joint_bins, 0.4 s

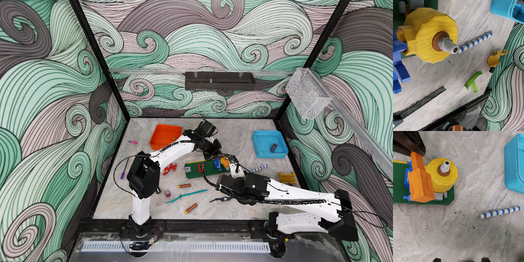R joints 70 72 60 -68 47 49, 190 -138 199, 74 -13 -66, 13 -93 34, 32. L joints -40 111 93 -40 32 -66, 303 -78 174, 0 -70 -71, 27 -69 68, 5. Camera -135 54 887, 65 0 -76, 1 -100 1

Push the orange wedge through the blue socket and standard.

151 127 110 151 155 91 89 128 128 128 128 128 128 0
